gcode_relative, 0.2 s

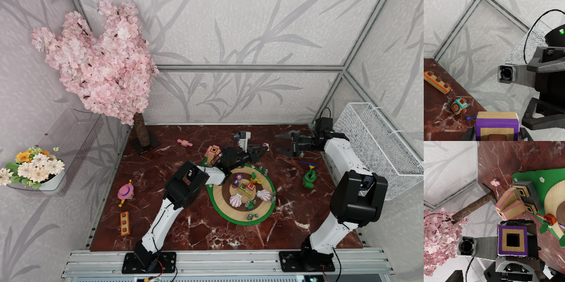R 415 -230 219, 37 82 -43, -59 -14 -79, 56. L 421 -175 181, 40 -90 16, -74 -21 64, 31. Camera -128 68 882, 64 -1 -77, -1 -100 0

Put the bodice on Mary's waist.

T1 G91 G1 X0.0 Y0.0 Z0.0 A0.0 B0.0 C0.0 S57.0
T2 G91 G1 X0.3 Y-0.5 Z0.0 A0.2 B0.2 C0.0 S0.0
